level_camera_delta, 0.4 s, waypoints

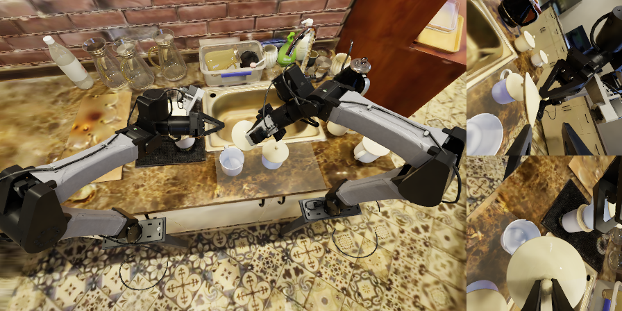R 54 533 347, -69 72 0, -55 -52 66, 12. L -46 501 353, 97 21 14, 25 -86 -44, 33. Camera 761, -1 89 45, 100 1 0

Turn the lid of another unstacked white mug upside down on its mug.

R503481501507496509488 L503507497501502499499
